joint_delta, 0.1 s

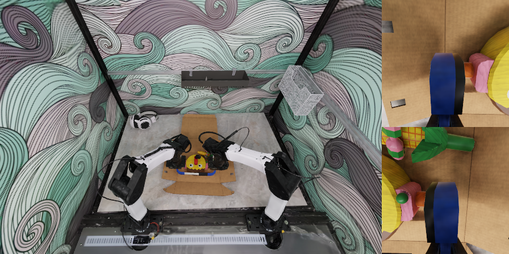R joints 43 104 73 -52 3 45, 265 -72 62, 12 4 -99, -5 -100 -5, 11. L joints -31 97 65 -53 -4 -30, 274 146 64, 11 0 -99, -3 -100 -1, 10. Camera -128 62 890, 65 0 -76, -1 -100 -1

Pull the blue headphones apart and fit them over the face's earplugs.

R504515475523510488489 L501523478534503495490
